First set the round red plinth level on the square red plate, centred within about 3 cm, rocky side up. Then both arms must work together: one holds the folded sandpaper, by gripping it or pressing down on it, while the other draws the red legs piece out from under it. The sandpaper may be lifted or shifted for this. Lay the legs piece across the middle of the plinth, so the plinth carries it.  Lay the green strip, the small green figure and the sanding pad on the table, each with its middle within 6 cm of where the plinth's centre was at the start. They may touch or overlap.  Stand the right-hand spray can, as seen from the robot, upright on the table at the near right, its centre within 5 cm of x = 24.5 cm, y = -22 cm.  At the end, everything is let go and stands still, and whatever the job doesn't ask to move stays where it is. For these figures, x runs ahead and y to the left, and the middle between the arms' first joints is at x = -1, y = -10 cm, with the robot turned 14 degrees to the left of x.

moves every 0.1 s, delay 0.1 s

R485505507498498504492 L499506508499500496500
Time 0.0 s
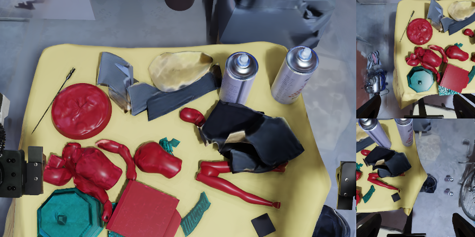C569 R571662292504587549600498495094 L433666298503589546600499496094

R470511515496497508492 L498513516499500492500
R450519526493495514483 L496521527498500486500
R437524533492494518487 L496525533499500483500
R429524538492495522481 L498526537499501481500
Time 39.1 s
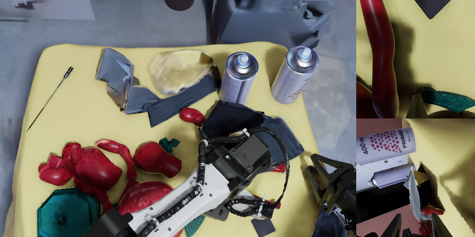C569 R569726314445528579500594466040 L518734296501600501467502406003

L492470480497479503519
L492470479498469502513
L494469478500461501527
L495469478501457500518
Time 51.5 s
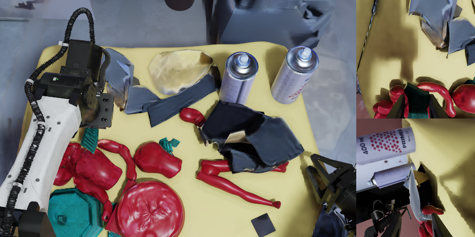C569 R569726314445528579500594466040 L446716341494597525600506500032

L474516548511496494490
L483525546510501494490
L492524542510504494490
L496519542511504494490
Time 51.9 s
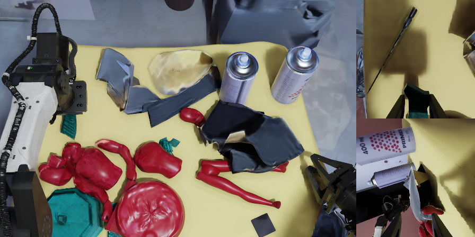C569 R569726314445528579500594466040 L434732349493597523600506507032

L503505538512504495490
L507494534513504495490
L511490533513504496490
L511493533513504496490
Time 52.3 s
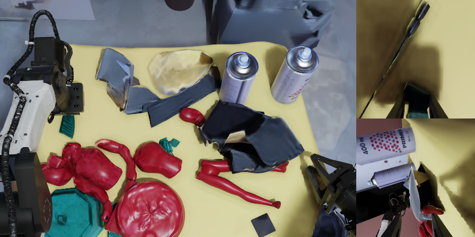C569 R569726314445528579500594466040 L431739353494597524600505507032

L511493528511503496490
L511493522509503495490
L512493519508503495517
L512493518508503495517
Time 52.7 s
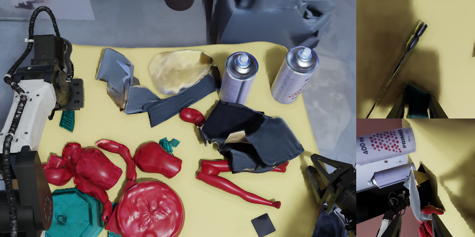C569 R569726314445528579500594466040 L431739356494596528600505506035

L512494517507503495513
L514494513505503495500
L513494510504503496500
L511494506503502497500
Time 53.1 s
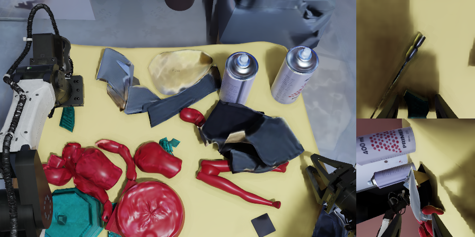C569 R569726314445528579500594466040 L432739359497595532600502506047

L507494504502501498500
L506494503
L505494502
L504494502
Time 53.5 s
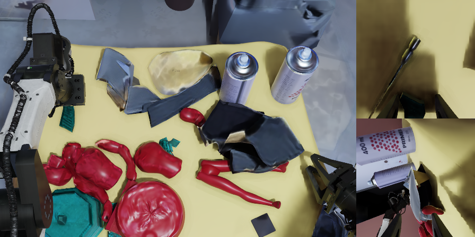C569 R569726314445528579500594466040 L433739360498595532600500505047

L504494502
L502494502
L500494502
L499495502
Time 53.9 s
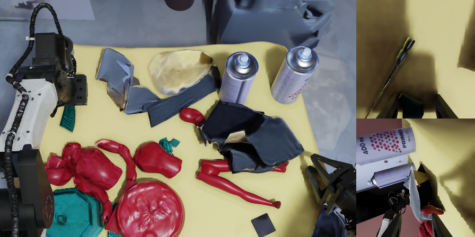C569 R569726314445528579500594466040 L434739360499595532600500504047

L498495501
L498496500
L499496500
L499496500
L498497500
L498497500
L499497500
L499497500
L499497500
L499497500
L499497500
L499497500
L499480499
L499464498
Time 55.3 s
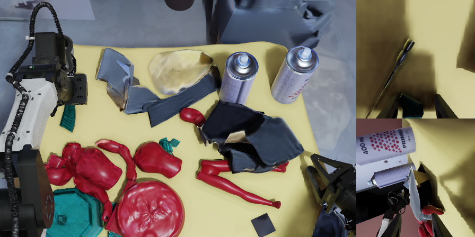C569 R569726314445528579500594466040 L434738360499595533600500504047

L510449490
L522442480
L541453467498509501500
L557469460496519502500
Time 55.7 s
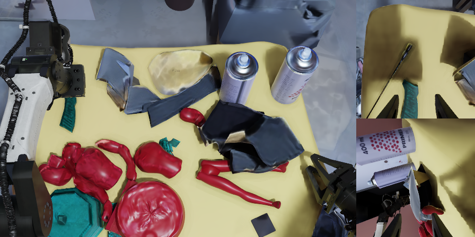C569 R569726314445528579500594466040 L438721359500593537600499503047

L565492452493533504500
L565508448490543507500
L562513449490550508500
L562510450491553507500
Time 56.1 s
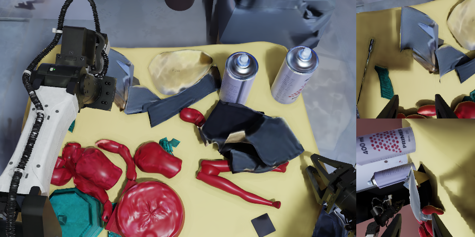C569 R569726314445528579500594466040 L459716347507594533595504469047

L564505450493556506500
L565503449493557506500
L565503447493557506500
L563504446492557506500
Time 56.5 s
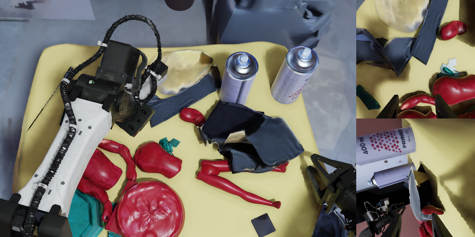C569 R569726314445528579500594466040 L481715335517595524565508425047

L562503446492557506496
L561500448492556506500
L561501450492556506500
L560510449490556508500
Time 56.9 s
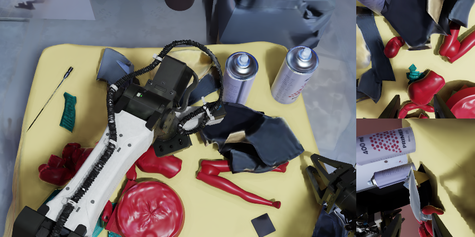C569 R569726314445528579500594466040 L503709322523596515516511402044

L556519446488553510500
L552522445487549511500
L540521451488533509500
L530519458489520507500
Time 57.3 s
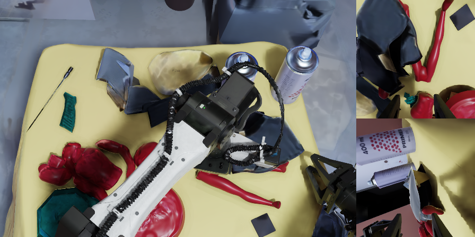C569 R569726314445528579500594466040 L526709307521598502466509406044

L511519470490509507500
L501518481491505506500
L494519488491502506500
L493520490491502505500
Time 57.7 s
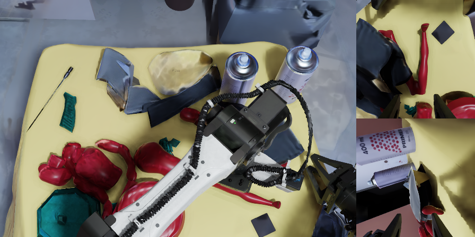C569 R569726314445528579500594466040 L529709303520598500462508408044

L494520491491502505500
L494520491492502505500
L495517492493502504500
L496510494495502503500
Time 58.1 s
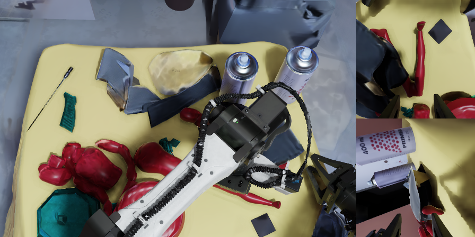C569 R569726314445528579500594466040 L529713302516599495461502408044

L497504496497501501500
L497502498
hold
hold
